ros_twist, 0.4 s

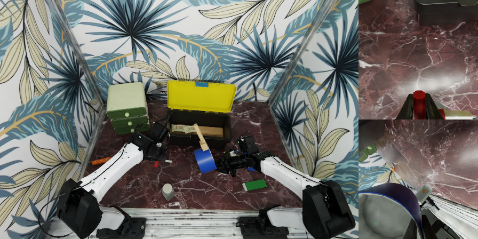R 224 -104 123, 5 83 -56, -62 -41 -67, 5. L 271 154 156, 32 -9 -94, -17 -98 3, 14. Camera -102 68 904, 61 -2 -79, -1 -100 1

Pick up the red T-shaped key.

right_twist: {linear: {x: 0.000, y: 0.000, z: 0.000}, angular: {x: 0.00, y: 0.00, z: 0.00}}
right_gripper: {position: 0.000}
left_twist: {linear: {x: -0.002, y: -0.001, z: -0.149}, angular: {x: 0.00, y: 0.00, z: -0.01}}
left_gripper: {position: 0.000}
